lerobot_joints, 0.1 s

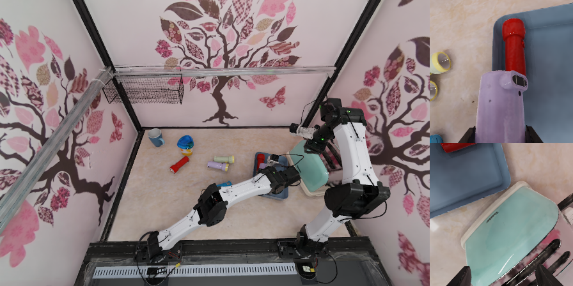R joints -8 99 116 -90 1 -66, 344 -357 289, 29 -5 -96, 80 -54 27, 58. L joints -69 146 142 -66 -41 -41, 302 -175 121, 70 0 -71, -25 -94 -24, 41. Camera -125 66 879, 64 -1 -76, -2 -100 0
{"right_j1.pos": -7.8, "right_j2.pos": 99.3, "right_j3.pos": 115.9, "right_j4.pos": -89.7, "right_j5.pos": 0.7, "right_j6.pos": -65.8, "right_grip.pos": 62, "left_j1.pos": -68.9, "left_j2.pos": 146.5, "left_j3.pos": 142.2, "left_j4.pos": -65.7, "left_j5.pos": -40.8, "left_j6.pos": -41.0, "left_grip.pos": 43}

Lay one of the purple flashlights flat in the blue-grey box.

{"right_j1.pos": -7.8, "right_j2.pos": 99.3, "right_j3.pos": 115.9, "right_j4.pos": -89.6, "right_j5.pos": 0.7, "right_j6.pos": -65.8, "right_grip.pos": 62, "left_j1.pos": -67.4, "left_j2.pos": 150.1, "left_j3.pos": 142.6, "left_j4.pos": -64.9, "left_j5.pos": -39.7, "left_j6.pos": -38.7, "left_grip.pos": 16}
